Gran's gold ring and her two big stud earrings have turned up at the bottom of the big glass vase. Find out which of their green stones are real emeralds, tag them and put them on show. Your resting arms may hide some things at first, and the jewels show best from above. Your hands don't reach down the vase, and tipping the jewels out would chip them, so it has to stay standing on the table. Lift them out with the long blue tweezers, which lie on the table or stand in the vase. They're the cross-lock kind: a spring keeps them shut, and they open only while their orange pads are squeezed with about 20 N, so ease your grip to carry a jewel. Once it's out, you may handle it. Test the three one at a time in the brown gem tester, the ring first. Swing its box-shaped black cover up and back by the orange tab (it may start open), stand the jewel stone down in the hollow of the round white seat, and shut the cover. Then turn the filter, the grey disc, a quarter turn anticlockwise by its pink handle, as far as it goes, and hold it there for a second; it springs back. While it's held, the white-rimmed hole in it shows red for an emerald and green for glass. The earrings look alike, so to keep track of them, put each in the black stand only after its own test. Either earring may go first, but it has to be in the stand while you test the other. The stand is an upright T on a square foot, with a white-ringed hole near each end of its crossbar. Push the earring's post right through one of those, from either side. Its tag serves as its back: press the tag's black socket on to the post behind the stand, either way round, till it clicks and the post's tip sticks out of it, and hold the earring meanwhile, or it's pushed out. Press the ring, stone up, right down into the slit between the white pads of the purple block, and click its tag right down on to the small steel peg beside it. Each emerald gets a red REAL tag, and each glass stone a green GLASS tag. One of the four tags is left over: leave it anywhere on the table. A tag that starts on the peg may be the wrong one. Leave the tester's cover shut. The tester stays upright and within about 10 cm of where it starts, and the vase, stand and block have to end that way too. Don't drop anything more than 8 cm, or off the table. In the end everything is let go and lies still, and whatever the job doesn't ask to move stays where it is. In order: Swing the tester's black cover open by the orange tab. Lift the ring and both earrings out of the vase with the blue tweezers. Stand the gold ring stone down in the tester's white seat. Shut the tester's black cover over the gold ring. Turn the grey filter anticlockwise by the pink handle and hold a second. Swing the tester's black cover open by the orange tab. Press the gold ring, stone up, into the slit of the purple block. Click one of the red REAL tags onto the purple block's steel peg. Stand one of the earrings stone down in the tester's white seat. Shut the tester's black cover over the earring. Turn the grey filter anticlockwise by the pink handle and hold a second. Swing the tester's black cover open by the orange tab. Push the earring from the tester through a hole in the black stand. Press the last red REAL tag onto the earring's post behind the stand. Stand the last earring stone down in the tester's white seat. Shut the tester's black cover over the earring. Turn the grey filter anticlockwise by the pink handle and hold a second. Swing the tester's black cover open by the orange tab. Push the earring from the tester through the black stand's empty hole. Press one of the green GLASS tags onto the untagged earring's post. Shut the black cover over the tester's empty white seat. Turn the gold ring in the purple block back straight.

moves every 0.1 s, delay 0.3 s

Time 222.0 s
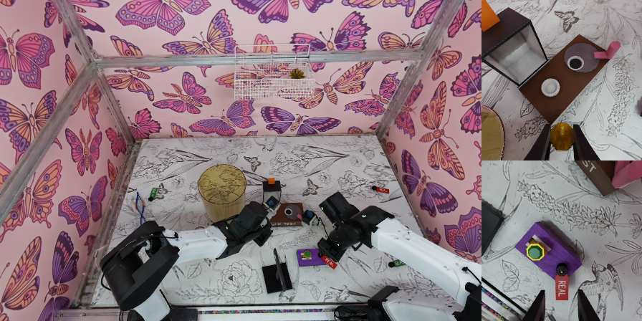C551 R556703326485598513568501573030 L516703352552563557571506430022

L514476521514498482500
L513479519513498483500
L510482516512498485500
L508482515511498486500
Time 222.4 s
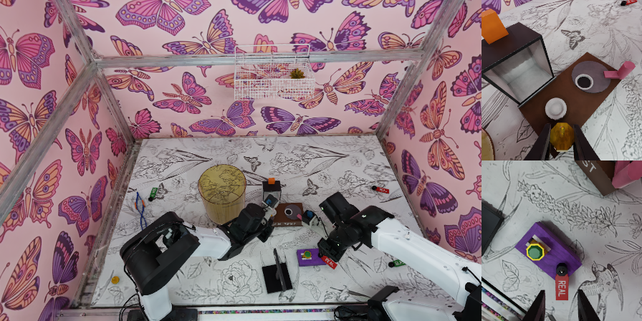C551 R556703326485598513568501573030 L518706358556553564573504432022

L507480512510499488500
L507480512510499488500
L507482512510499488500
L506484511509499489500
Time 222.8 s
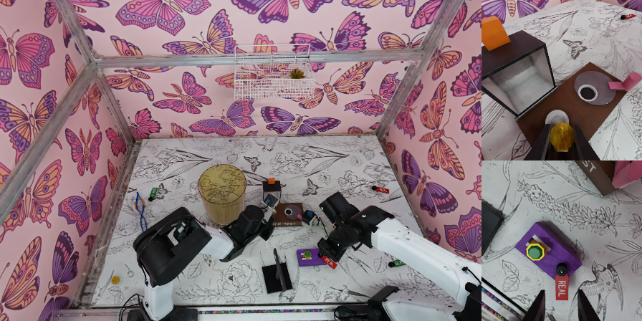C551 R556703326485598513568501573030 L520708360558548566574503433022

L504483509507499490500
L503479508507499491500
L503478507507499491500
L503480506507499492500
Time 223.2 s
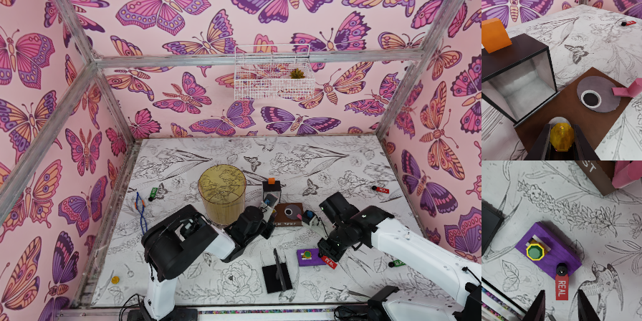C551 R556703326485598513568501573030 L521709362559544568575502434022

L503481505506499493500
L503483504505500494500
L502487503504500495500
L502489503504500496500
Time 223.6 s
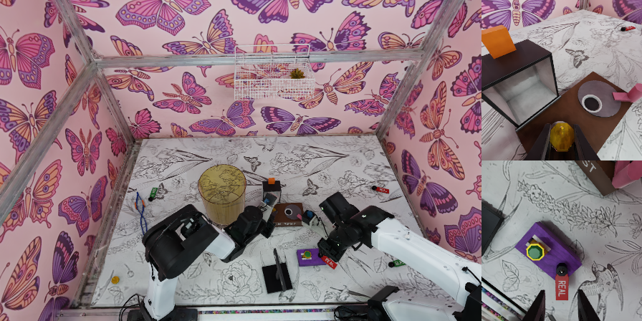C551 R556703326485598513568501573030 L521707363560541569575501434022

L501492502503500497500
L501495501
hold
hold
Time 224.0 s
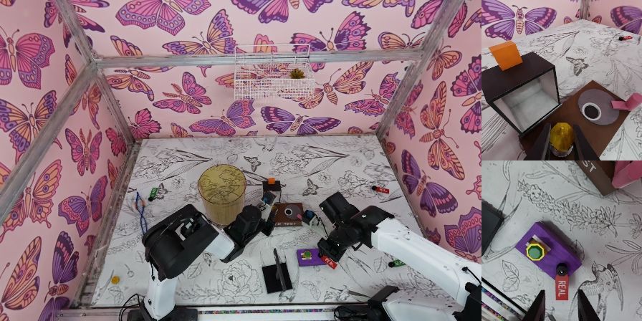C551 R556703326485598513568501573030 L521704364561536571576500435022

hold
hold
hold
hold
